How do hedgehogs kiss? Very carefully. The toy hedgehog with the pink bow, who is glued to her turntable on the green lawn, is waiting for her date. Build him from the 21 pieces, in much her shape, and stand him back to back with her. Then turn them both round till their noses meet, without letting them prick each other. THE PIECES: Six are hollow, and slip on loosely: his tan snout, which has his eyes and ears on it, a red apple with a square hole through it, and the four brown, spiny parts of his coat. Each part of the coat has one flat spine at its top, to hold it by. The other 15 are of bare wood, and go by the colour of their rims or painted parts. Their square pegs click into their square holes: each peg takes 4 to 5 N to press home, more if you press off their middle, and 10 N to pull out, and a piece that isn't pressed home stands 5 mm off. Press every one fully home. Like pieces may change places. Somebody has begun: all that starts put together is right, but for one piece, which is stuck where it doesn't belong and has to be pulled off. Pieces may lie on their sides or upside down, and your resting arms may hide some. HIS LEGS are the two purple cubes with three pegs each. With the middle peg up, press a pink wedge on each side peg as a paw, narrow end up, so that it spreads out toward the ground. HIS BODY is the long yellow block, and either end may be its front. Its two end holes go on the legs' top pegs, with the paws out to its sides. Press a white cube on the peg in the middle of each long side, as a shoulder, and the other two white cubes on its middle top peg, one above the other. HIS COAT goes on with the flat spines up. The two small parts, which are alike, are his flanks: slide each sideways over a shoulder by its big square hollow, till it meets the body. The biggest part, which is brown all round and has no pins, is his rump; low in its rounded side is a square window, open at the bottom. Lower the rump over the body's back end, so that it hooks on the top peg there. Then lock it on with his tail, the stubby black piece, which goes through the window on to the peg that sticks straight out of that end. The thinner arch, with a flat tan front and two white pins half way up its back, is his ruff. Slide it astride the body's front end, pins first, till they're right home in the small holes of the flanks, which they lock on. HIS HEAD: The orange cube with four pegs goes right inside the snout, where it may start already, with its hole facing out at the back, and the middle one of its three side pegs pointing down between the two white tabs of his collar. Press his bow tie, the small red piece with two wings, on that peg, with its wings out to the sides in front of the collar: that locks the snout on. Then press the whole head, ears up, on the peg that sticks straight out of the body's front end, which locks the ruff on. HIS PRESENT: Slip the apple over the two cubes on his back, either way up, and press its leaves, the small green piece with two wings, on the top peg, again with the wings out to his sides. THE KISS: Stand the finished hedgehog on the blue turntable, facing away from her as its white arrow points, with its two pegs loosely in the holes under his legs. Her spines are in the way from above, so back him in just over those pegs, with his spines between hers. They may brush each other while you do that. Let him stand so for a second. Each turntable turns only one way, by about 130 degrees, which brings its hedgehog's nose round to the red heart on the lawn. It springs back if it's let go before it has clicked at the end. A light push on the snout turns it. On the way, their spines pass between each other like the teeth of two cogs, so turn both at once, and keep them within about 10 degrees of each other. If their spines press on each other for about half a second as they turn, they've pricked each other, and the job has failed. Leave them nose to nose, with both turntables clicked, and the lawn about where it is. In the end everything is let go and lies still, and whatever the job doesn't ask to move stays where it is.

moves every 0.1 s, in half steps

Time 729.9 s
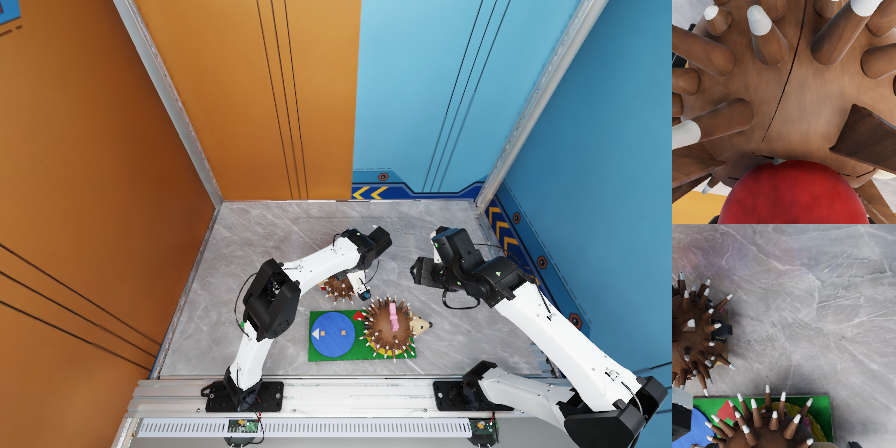C549 R555664348479581554596527497055 L501694371474586544414500449061

L500498500505502503490
hold
hold
L500498500505500503525
